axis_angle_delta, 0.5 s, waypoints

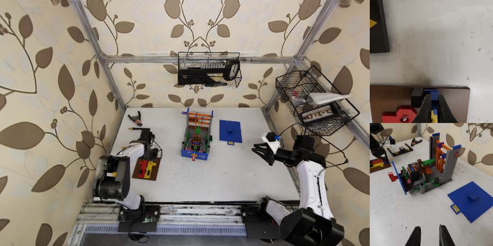R 245 -262 241, 57 70 -43, 78 -63 0, 20. L 303 282 32, 27 -3 -96, -9 -100 1, 9. Camera -127 70 889, 63 1 -78, 1 -100 -1

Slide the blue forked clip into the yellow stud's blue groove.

right position: 0.0 0.0 0.0; rotation: 0.03 0.94 -0.35 0.1; gripper: 2.1
left position: -0.6 0.0 0.0; rotation: -0.07 0.15 -0.99 0.6; gripper: 0.0
